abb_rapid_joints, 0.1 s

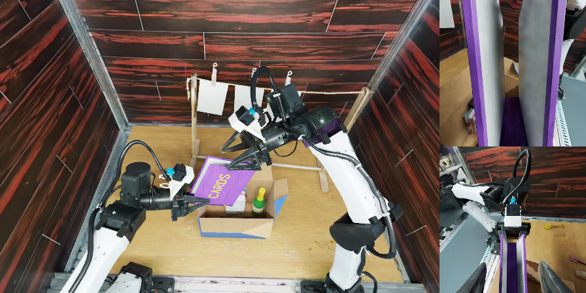R joints 38 109 139 -78 -64 -36, 231 41 436, -30 90 -32, 95 25 -19, 60. L joints -13 49 45 -22 62 12, 190 105 308, 19 -96 -21, -95 -23 19, 32. Camera -101 53 893, 63 2 -78, 3 -100 0
T_ROB_R: MoveAbsJ [37.5,109.5,138.5,-78.5,-64.4,-35.8], vmax, fine, tool0;
T_ROB_R: g_MoveTo 59.6;
T_ROB_L: MoveAbsJ [-13.3,48.7,45.5,-22.1,62.3,11.6], vmax, fine, tool0;
T_ROB_L: g_MoveTo 32.3;

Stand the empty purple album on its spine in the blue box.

T_ROB_R: MoveAbsJ [40.1,107.9,134.5,-71.3,-62.1,-31.0], vmax, fine, tool0;
T_ROB_R: g_MoveTo 59.3;
T_ROB_L: g_MoveTo 22.1;
